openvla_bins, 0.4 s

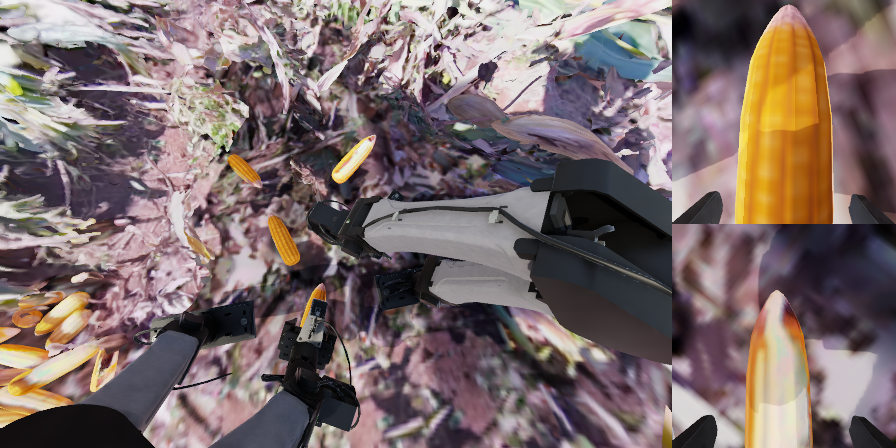R 88 13 572, 25 -10 96, 76 64 -14, 78. L -65 260 551, 0 -14 99, 96 29 4, 74. Camera 715, 7 -26 -96

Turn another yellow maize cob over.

132 127 145 128 128 127 217 129 127 117 128 128 128 207
